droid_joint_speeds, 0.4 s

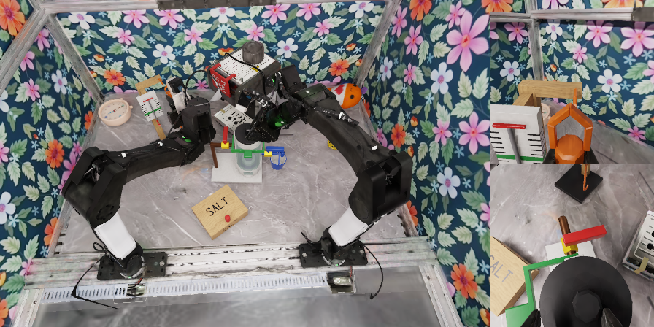R joints 24 88 85 -54 -30 -37, 313 -76 244, 20 64 -74, 94 -33 -3, 43. L joints -41 98 64 33 -76 -2, 422 160 290, 81 58 0, 58 -81 0, 17. Camera -188 -35 875, 53 -2 -85, -5 -100 -1

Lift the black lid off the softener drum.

[0.00, 0.00, 0.00, 0.00, 0.00, -0.01, 0.51, 0.00, 0.00, 0.00, 0.01, -0.01, 0.00, 1.00]
